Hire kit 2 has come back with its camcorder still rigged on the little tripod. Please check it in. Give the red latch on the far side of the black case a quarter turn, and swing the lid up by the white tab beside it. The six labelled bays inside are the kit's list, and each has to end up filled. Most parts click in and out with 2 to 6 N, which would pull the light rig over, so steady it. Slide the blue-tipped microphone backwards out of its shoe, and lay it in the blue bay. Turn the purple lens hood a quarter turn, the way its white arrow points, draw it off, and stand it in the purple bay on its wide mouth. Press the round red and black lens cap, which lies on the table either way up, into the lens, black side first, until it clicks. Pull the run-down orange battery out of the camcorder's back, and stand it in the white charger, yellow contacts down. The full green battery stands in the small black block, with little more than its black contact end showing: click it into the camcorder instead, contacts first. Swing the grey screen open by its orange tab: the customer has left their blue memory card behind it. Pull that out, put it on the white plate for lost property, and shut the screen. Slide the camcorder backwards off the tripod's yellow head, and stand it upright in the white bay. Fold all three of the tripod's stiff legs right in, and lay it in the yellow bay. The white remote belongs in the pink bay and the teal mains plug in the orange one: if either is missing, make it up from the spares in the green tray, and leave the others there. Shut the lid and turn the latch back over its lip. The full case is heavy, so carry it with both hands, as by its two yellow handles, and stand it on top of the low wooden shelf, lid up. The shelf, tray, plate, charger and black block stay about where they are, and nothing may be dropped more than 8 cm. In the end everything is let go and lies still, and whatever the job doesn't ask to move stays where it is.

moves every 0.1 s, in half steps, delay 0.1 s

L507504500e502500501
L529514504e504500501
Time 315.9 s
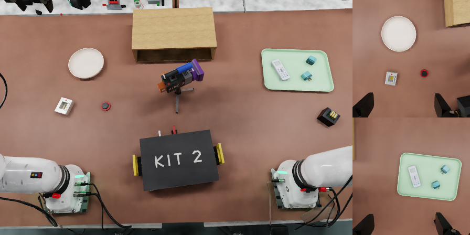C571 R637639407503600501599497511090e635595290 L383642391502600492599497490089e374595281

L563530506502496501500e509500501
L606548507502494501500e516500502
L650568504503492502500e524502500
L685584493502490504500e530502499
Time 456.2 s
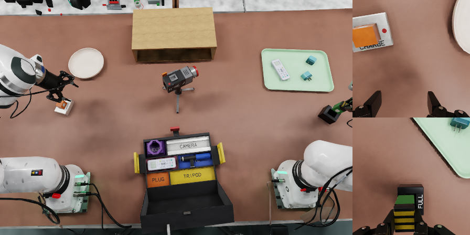C571 R694729342497600501563501578031e640591265 L377732359536593503541482589068e370592269

R410472502488488516490 L575450488516512477500
R404468510490488520490 L579448486518512476500
R401462515492486521490 L584444486518514476500
R400458516494484523490 L588442487520514475500
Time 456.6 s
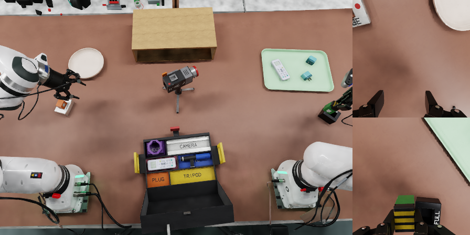C571 R681727342488599493557512581031e639591263 L388728360546588507544470585064e370592265

R419462513496486516490 L571450487517512480500
R419462513496486516490 L571450487518510478500
R416460511497486518490 L574448487519512477500
R405458513496484522490 L581446490520512475500
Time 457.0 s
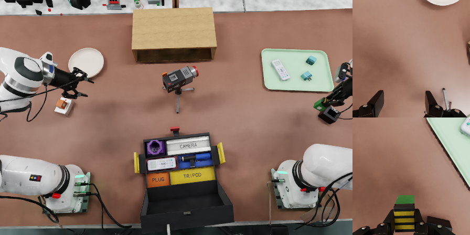C571 R669724345479597489549520585031e638591263 L400723361555583511545459579064e370592262

R421462510497486518490 L568452487517510480500
R421462510497486518490 L570450489520510480500
R419462510496486519490 L574448489521510478500
R407462512496484522490 L581444490523512475500
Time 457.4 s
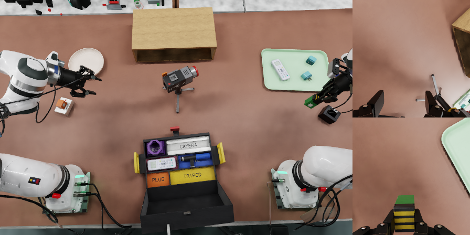C571 R657721347471594485541527587031e638591264 L411718361564576515545448573064e370592261

R424468509497488518490 L565450488520510480500
R425470512496488516490 L567450489520510480500
R420470512496486519490 L570446491522508479500
R411468515494484523490 L579442493525510476500
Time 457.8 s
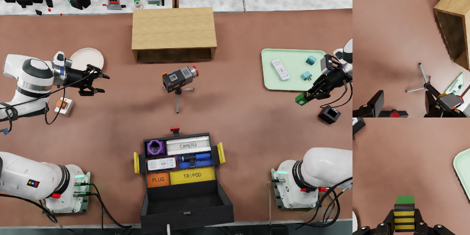C571 R644717349463591482532531590031e638591264 L422714362571568518543438566064e369592260

R429474513494488518490 L566448491520508480500
R428478515494488518490 L567448492521508481500
R425480515493486520490 L570444496522508479500
R414476517492484524490 L580438498526508477500
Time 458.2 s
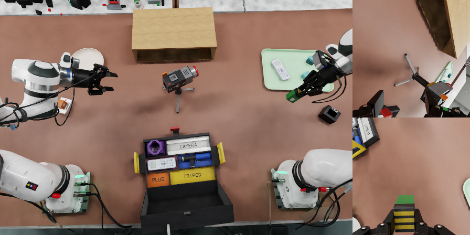C571 R632713351455587479522534591031e638591266 L433709362578559522539428558064e369592260

R431480514493488520490 L567446499521508481500
R430480519494488518490 L570446501523506482500
R426480518495488521490 L574446504524506480500
R416476518495486524490 L584444506526508477500
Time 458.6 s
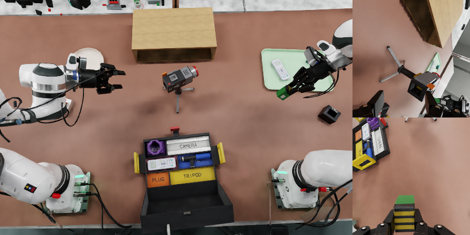C571 R620710353447581474512537592031e638591270 L444704362583549525533419548064e370592260

R431480514494488518490 L569456503522508484500
R429480516494488518490 L571460507522506484500
R425478515495488521490 L575460512523504482500
R416476518495486524490 L587458513526506481500
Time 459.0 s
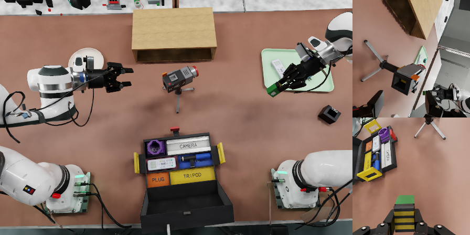C571 R609707355440575471503538592031e638592275 L455697362588538528526411538064e370592261

R432480515496488519490 L572468513521506485500
R429482516496488519490 L574468514521504485500
R425480515496488519490 L577464516523504482500
R417476516495488524490 L587458516527504480500
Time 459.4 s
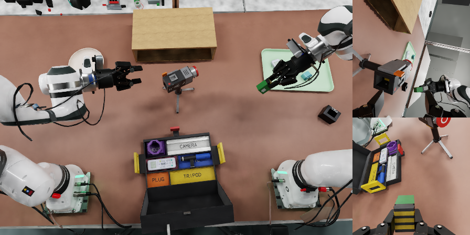C571 R595703358433567467492537592031e637592280 L467692363592526531518405526064e374592265

R432480513496490519490 L572466513523504485500
R429482516496490519490 L574466514523502485500
R427480516498490520490 L577464516523502485500
R416476518498488523490 L587458516526500481500
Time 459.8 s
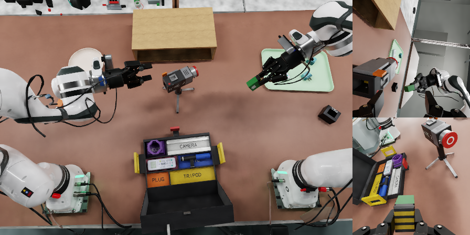C571 R585701360428560464484536592031e635593285 L477688364593516532511402516064e377592269

R431482514497490518490 L572464513523502485500
R431482514498490520490 L562470513519502487500
R427480516498490520490 L549474513515500489500
R418478518498490523490 L547472514515500489500
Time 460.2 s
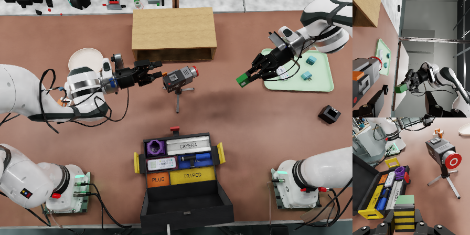C571 R573697362423552462476532592031e634595290 L487684365594506533504400506064e381593273

R432482515499492519490 L539476511514500491500
R429484516498490520490 L526480509510500493500
R425482515499490522490 L514484508506500495500
R417478516500490524490 L507486507
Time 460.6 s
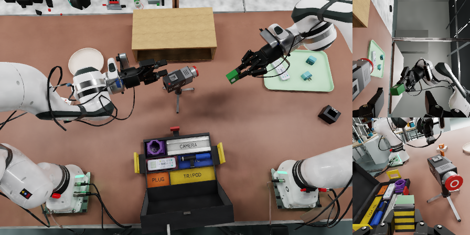C571 R561694364419543460469527591031e632596295 L492682366594501533501400501064e383594275

R431484514499492519490 L505486506
R428484515499492519490 L505486506
R427482516498492520490 L504486505
R417478519500492524490 L504488505
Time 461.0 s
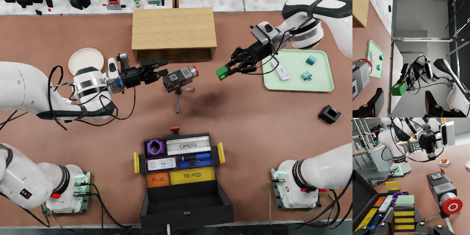C571 R550691366416533458463522590031e629599300 L492682366594500533500400500064e384594276

R432484515499492519490 L502494504
R428486515499492519490 L500496503
R424484517499494522490
R416480518500494524490
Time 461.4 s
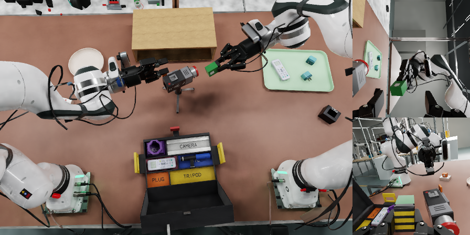C571 R538688369413524456459516590031e627602306 L493680366594499533499400499064e384594276

R431486514500494520490
R429488513500494520490
R431486514500494520490
R431486514499494519490
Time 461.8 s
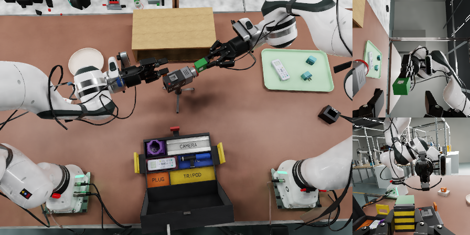C571 R527685371411514456457508590031e624606311 L493680366594499533499400499064e384594276

R439488513498494516490
R447492511498494513490
R459494510499496512490
R465496507499496509490
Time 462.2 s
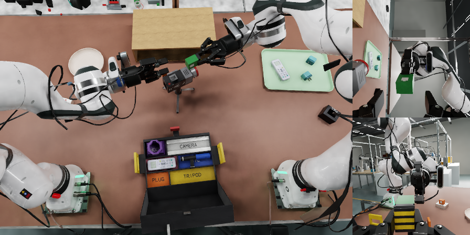C571 R517682373411505455455503589031e621610316 L493680366594499533499400499064e384594276

R472496505498496506490
R476498502499496504490
R477498501499496504490
R477498501498496503490
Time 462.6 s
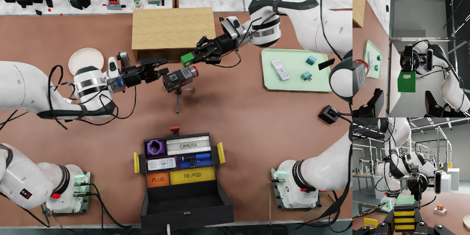C571 R514681374411502455455500589031e620612318 L493680366594499533499400499064e384594276

R477498501498496503490
R481500499
R487502498
R492504497
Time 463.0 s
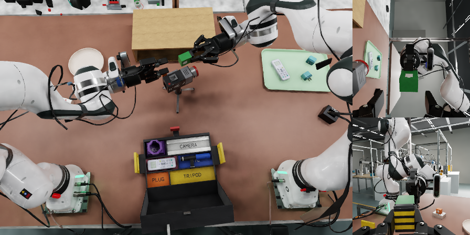C571 R511680375411500455455498589031e619612319 L492680366594499533499400499064e384594276

R495504496
R495504496
R497506498
R498504499
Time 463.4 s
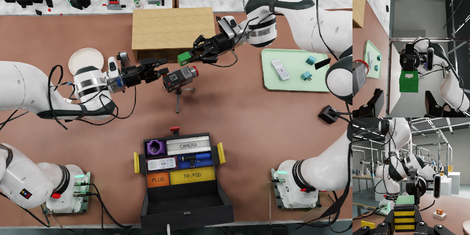C571 R511680374411500454454498589031e619613319 L492680366594499533499400499064e384594276

hold
hold
R504500501
hold
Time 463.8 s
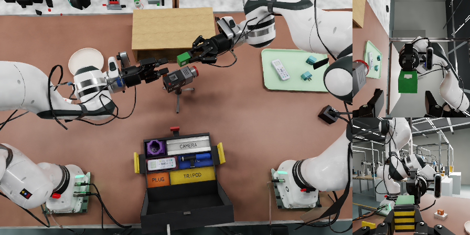C571 R510681375411500454454499589031e618614320 L492680366594499533499400499064e384594276

hold
R502502497
R501502496
R502502497
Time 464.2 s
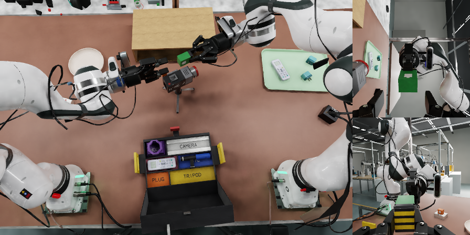C571 R510681375411500454454500589031e618614320 L492680366594499534499400499064e384594276

R502502497
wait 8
L523500506
L543498512
L545498513
L554502517
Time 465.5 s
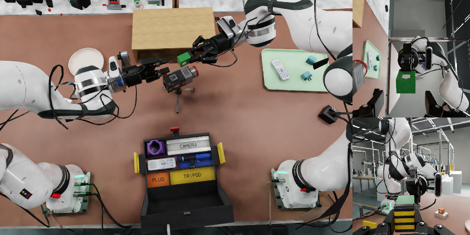C571 R511681374412500453453500588031e618614320 L494679367594498533498400499064e384594276

L555506520
L547508517
L546508516
L542508513
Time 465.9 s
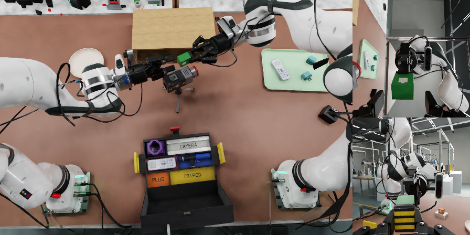C571 R511681374412500453453500588031e618614320 L499679369594497533497400499064e387595279

L541508512
L536506511
L535506510
L533506509
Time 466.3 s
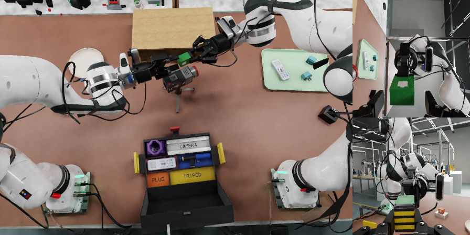C571 R511681374412500453453500588031e618614320 L503679370594497533497400499064e389596281

L533508509
L531508508
L527508507
L521508505
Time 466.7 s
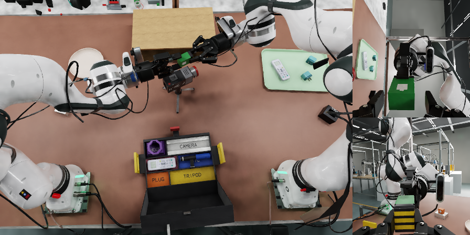C571 R511681374412500453453500588031e618614320 L506679371594497533497400499064e390597282

L518506503
L514506501
L514506501
L514506501
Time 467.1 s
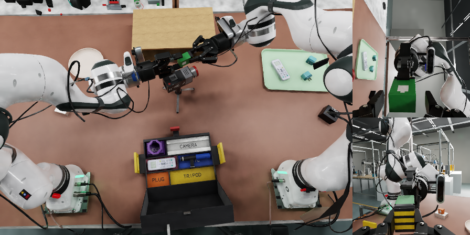C571 R511681374412500453453500588031e618613320 L506679372594497533498400499064e391597283

L513504499500500503460
L509502501500500500460
L502502504500500500460
L499502504500500500460
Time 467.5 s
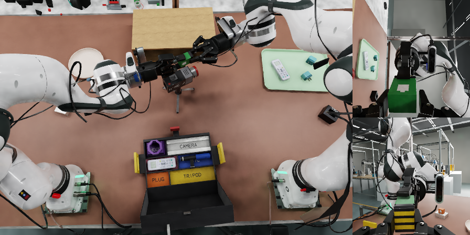C571 R511681374412500453453500588031e618613320 L508680371594499533499400499043e392597283

L496500505500500500462
L496500502500500500462
L496500502500500500462
L496500502
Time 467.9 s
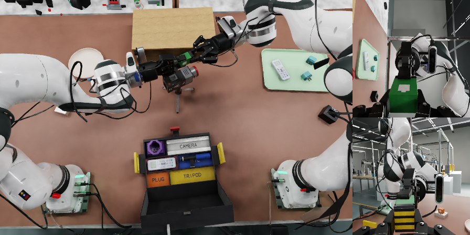C571 R511681374412501453453500588031e619613320 L509680371594499533499400499039e392597283

L496500502
L496500502
L496500502
L496500502
L496500502
L496500502
L496500502
L496500502
L496500502
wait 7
R500498497499500502526
R500498497499500502526
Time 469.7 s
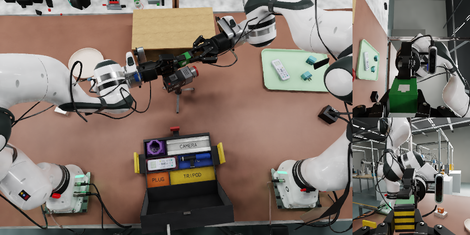C571 R511681375411501454454500589031e618613319 L508680372594499533499400499039e392597283

R500498497499498502526
R500500500499500502519
R504500505500500500505 L508500489
R505502506 L511498485
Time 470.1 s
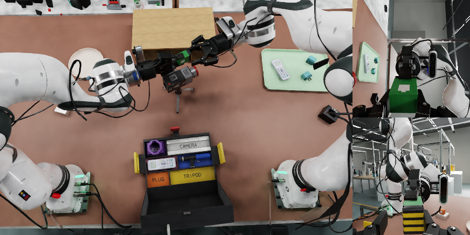C571 R510681373412500453453500588056e618613319 L507680373594499534499400499039e392597283

R505502506 L511498485
R505502506 L511498485
R504502508 L508500489
R504502508 L505500494
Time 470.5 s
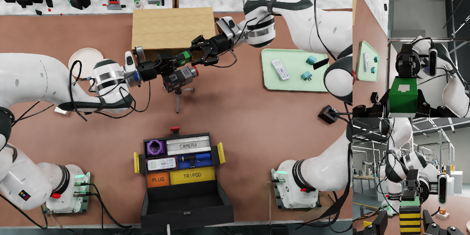C571 R510681373412500453453500588056e618613319 L508680372594499533499400499039e392597283

R504502505
R502500504
hold
hold
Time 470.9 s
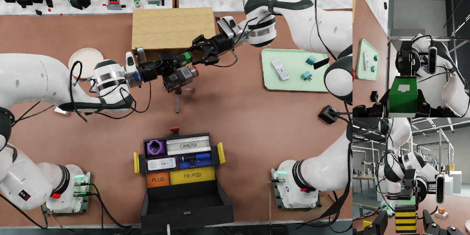C571 R511681374412500453453500588056e619613320 L508680372594499533499400499039e392597283

R519500511
R541500522
R558504532 L482506487
R568508536 L463514476
R563524536 L444518465
R554538531 L432516458
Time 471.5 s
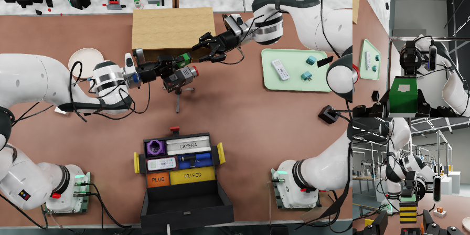C571 R519681378411500454454501589056e621614321 L506682371594499533499400500039e391597283

R543554529 L424510455
R537566527503496500500 L421504453506498499490
R532574528 L421502453507498500490
R529578528503496500500 L419502454507498500490
